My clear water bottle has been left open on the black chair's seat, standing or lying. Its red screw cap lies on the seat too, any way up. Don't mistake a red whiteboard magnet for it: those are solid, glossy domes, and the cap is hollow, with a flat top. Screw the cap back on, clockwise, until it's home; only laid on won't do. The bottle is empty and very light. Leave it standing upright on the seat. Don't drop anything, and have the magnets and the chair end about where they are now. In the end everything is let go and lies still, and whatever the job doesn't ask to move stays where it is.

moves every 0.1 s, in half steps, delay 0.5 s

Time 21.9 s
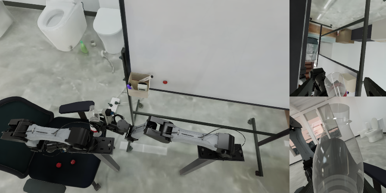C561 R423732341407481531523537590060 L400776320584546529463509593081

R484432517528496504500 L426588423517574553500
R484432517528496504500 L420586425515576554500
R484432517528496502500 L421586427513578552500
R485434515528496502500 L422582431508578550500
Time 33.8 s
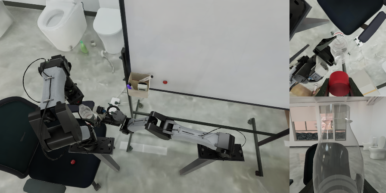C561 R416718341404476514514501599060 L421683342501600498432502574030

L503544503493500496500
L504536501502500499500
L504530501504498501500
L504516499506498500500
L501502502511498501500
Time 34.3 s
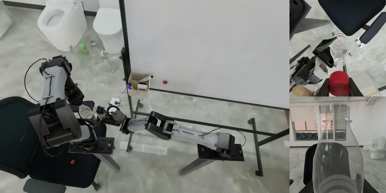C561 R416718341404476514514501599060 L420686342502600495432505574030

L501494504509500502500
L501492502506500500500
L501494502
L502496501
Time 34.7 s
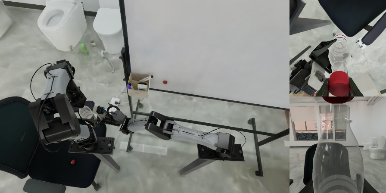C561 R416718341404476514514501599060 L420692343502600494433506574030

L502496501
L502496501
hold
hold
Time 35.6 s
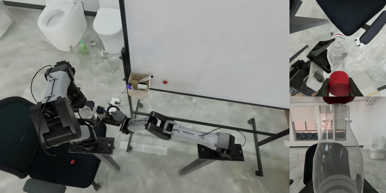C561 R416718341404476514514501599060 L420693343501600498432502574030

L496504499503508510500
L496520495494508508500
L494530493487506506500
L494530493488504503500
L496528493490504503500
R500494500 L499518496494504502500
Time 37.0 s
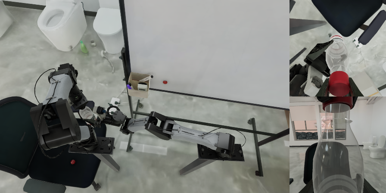C561 R416719341404477514514501599060 L421696343497600500434498576030

hold
hold
hold
hold
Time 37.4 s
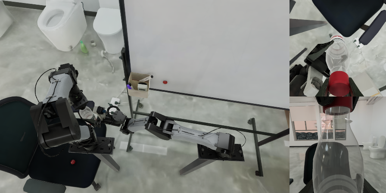C561 R416719341404477514514501599060 L421697343498600498435500576030

hold
R502488499501500504500 L500504500
R504480499502500508500 L499508498
R504476499503500510500 L501508498498520499500
R504472499505500511500 L501506496496540499500
R504472499505500511500 L499506496496568501500
R503472497505500511500 L499506496494590502500
R503472497505500509500 L498504494494604502500
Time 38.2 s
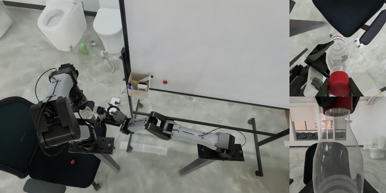C561 R416719341404477514514501599060 L421697343498600498436500576030

R503472497505500509500 L498504494494610502500
R503472497505500509500 L496504495494612502500
R502470499505500509500 L495504495494614502500
R500470500505498509500 L495502495496614501500
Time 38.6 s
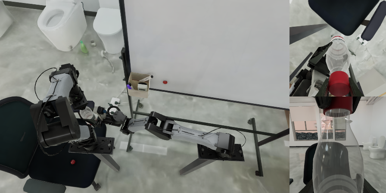C561 R417719341404477515515501599060 L421697343498600498453501588030

R499472498504498507500 L492502494496614501500
R499472496504498507500 L492502494496614501500
R499472496504498507500 L494502493498612501500
R498476499502498506500 L492502494498610501500
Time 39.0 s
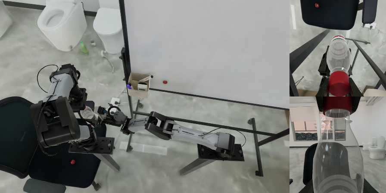C561 R417720342404476515515501599060 L422698342498600497504503600030

R496478499 L490504495498608499500
R493488498500498500500 L490502495498598501500
R491498498499498496500 L488502495500590500500
R491498498 L488502495501560502500
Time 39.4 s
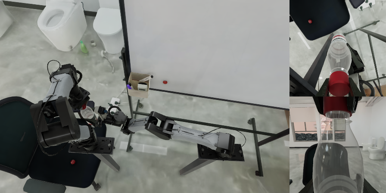C561 R418719342404475515515501599060 L423698342498600498558503582030

R491498498 L491502496501534502500
R491498498 L491500496501514502500
R491498498 L491500496
R491498498 L491500496
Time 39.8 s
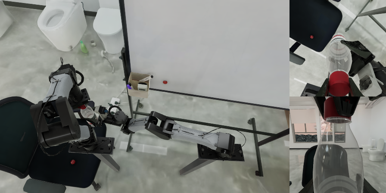C561 R418718342405473515515501599060 L423698342499600498589502546030

R491498498 L491500496
R492498500 L493500498
R494496500 L495500497
R496496501
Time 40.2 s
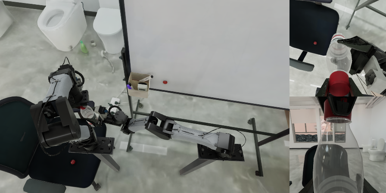C561 R418718342405473515515501599060 L422698341499600499598501521030

R498496501
R498496501
R498496501
hold
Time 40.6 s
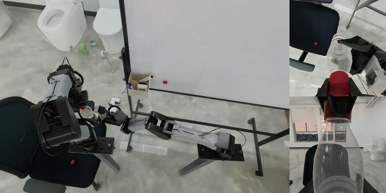C561 R417718342404474514514501599060 L421698341499600499598501521030

hold
hold
L501504498499522498500
L501506498499542498500
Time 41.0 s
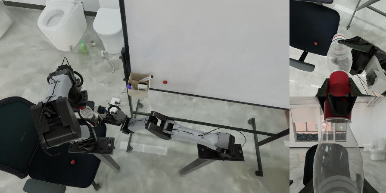C561 R417718342404475513514501599060 L421698341499600499598501521030

L502504499499574498500
R501496502 L504502501499598496500
R501496502 L504502499499616496500
R501496502 L504502501501626496500
L504502501501630498500
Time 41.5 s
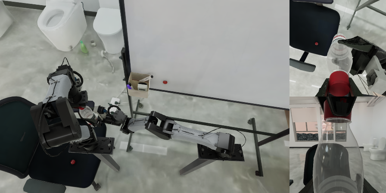C561 R417718341404475513514501599060 L421698341498600500598502518030

R501496502 L504502501501632498500
R501498504 L505502503501628498500
R501498504 L505502503501622498500
L505502503502608499500
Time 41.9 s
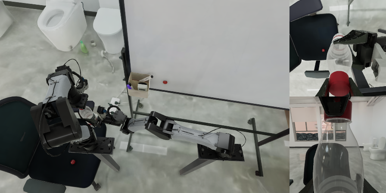C561 R417718341404475514514501599060 L420698340499600501597501476030

L505502503500598500500
L507502502499570498500
L507502502499546498500
L506502500499526496500
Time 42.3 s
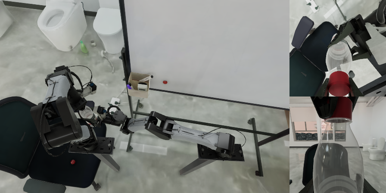C561 R417718342404475515515500599060 L419698341501600502568501427030

L507502502499516496500
L507502502499512496500
L507502502499510496500
L507502502499508496500
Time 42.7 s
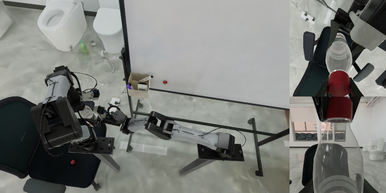C561 R417718342404475514515500599060 L419698341501600503534502406030

L507500502499506496500
L505500503
L505500503
L505498503
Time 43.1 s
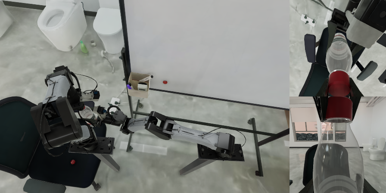C561 R417718341404475514514500599060 L419698341501600503528502404030

L504498501
L503498503
R500504500499502498500 L503498503
R498510501499502496500 L503500503
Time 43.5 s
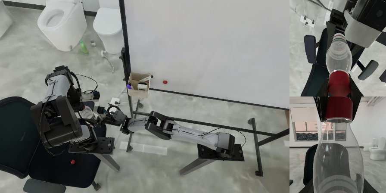C561 R416718341404475514514501599060 L419698341502600502526502403030

R497516503498502494500
R497520505497502490500
R497526505497502488500 L504500501
R499528502497502490500 L504500501
R499526502497502490500 L504500501
R499526502497502490500 L504500501
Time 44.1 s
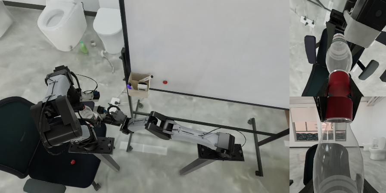C561 R416718341404475514514501599060 L418698341502600502525502403030

R499526504497502490500 L504500501
R501526504498502492500 L504500501
R501526502498502492500 L504500501
R501526502498502492500 L504500501
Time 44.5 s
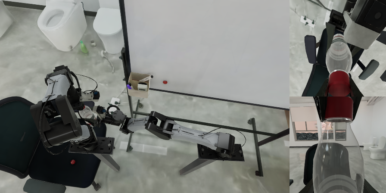C561 R416718342404476514514501599060 L418698341502600502525502403030

R501524502498502492500 L504500501
R502524501498500492500 L504500501
R502524501498500492500 L504500501
R502524499498500494500 L504500499
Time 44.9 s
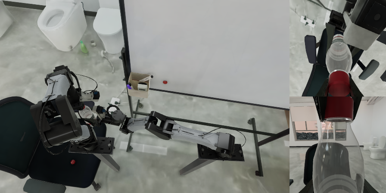C561 R416718342404477514514501599060 L418698341502600502525502403030

R504524499498500494500
R504522499
R504522499
R504522499
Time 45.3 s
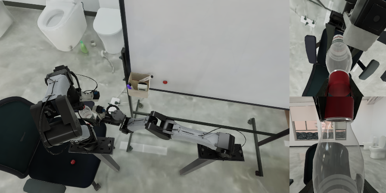C561 R415718342404477514514501599060 L418698341502600502525502403030

R504522499
R504520499
R502520499
R502518499
R502518499
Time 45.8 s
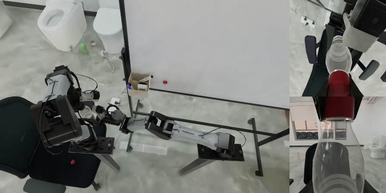C561 R415718342404478514514502599060 L418698341502600502525502403030

R502516501
R502516501
R504516499
R504514499
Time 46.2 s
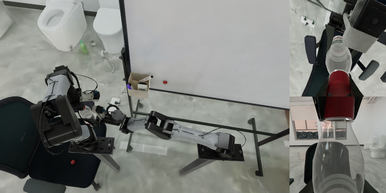C561 R415718342403478514514502599060 L419699341502600503525502403030

R502516499
R502516499
R502514499
R502514499
R502512499
R502512499
R502512501
R502512501
R502512499
R502512499
R502512499
R502512499
R502512499
R502512499499500498533 L498498501498500501506
R502510499499500498533
R504494499502500501518 L488500503500500506500
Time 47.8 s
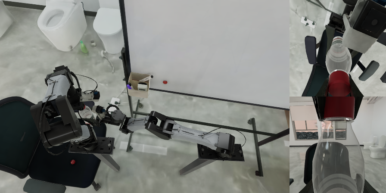C561 R415718342404478514514501599060 L419699341503600503525502403030

R494452502505500509500 L476500503498500515500
R490434503506500513500 L475500499496500516500
R488428503506500515500 L474500497496500516500
R488434503506500513500 L477500498496500514500
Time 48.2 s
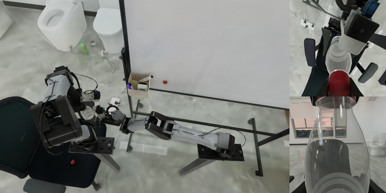C561 R415721342403481514514502599074 L420698341506600502526501403030

R488440503505500511500 L481500499497500511500
R494460502504500507500 L484498502500498508500
R500486500 L488498503
R510508497 L488494508503496503500
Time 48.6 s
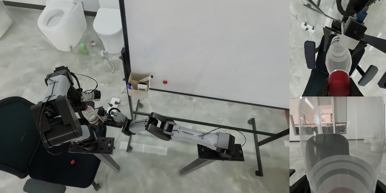C561 R417729341402485514514503599092 L422698341509600503526501403030

R516520498 L485490513505494503500
R532524495498502494500 L474492512504488501500
R543520492 L467496507502482499500
R555516490498502494500 L458518498496478495500
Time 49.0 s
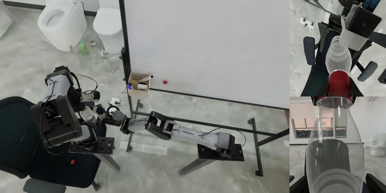C561 R416721342403480514514502599092 L419698340504600502526501403030

R560516493498502494500 L452536491492476494500
R549520496498502492500 L435574483489474491500
R534524503498502492500 L424604480488474487500
R521522507498502494500 L424628466487476485500
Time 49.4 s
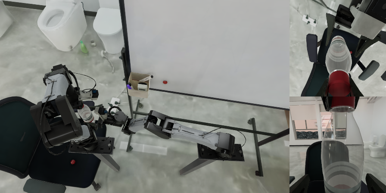C561 R419720340403478514514502599092 L416697342501600504529504404030

R513518509 L434640452488480481500
R509516510 L437640447493480483500
R509516508 L436640450498482484500
R509516508 L445640445500482485500
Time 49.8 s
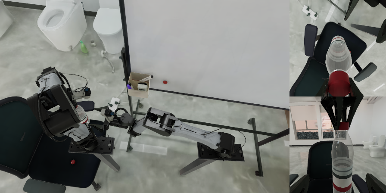C561 R427719338403478514514502599092 L405704343501600504545503411030

R509516508 L447640445502482487500
R507514509 L444636449509482493500
R504510505 L444636451511482495500
R502508499 L462628455511486495500
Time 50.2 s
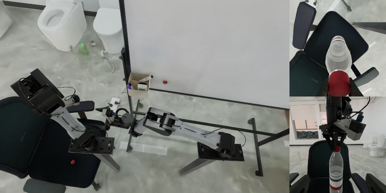C561 R428720338403479514514502599092 L389723340503600502558500419030

R501506498 L474622460511490495500
R499504498 L501592475509496493500
R497500497 L523568485505502490500
R496498499 L536540496503506489500
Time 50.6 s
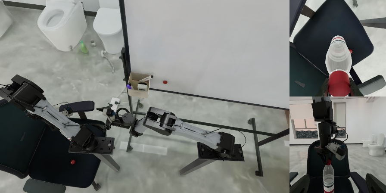C561 R429721339403480515515502599092 L374750331502600503571501430030

R494494500 L535528500504506491500
R494496500 L531516499504504491500
R494494500 L529512500504504491500
R494494500 L529512500504504491500
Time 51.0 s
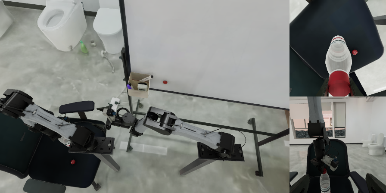C561 R429721339403480515515502599092 L366768324500600506577504436030

R494494500 L529512500504504491500
R494494500 L529512500504504491500
R494494500 L525508499504504493500
R494492500 L519504501503502495500
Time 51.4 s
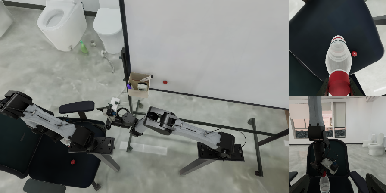C561 R429721339403480515515502599092 L367771324501600506576503435030

R494490500 L516502499
R496490499 L512502499
R496490499 L506502498
R496490499
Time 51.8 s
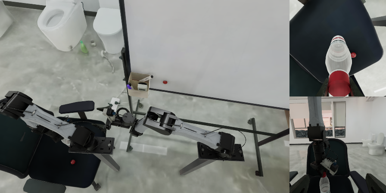C561 R429722339403481515515502599092 L369772324502600506576502435030

R496492499
R498496499
hold
hold
